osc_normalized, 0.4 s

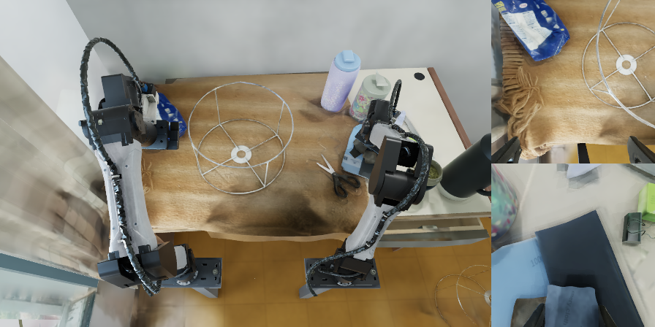R 437 -401 38, 38 -40 -83, -71 -70 2, 45. L 278 270 311, 49 -2 -87, -2 -100 0, 93. Camera -127 36 914, 48 2 -88, 1 -100 -2

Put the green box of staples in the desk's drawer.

[-0.003, 0.005, -0.003, 0.000, -0.001, -0.004, -0.34, 0.000, 0.000, 0.000, 0.000, 0.000, 0.000, -1.00]
